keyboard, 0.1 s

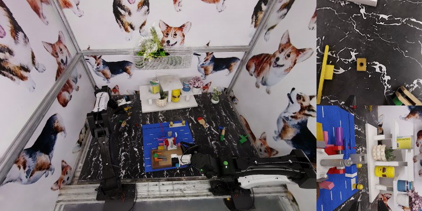R 116 661 313, -47 38 80, -1 -91 42, 18. L -274 782 645, 43 88 19, 37 2 -93, 32. Camera 863, -1 75 66, 100 2 0

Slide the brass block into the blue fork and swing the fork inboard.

L> f3 w3 x1
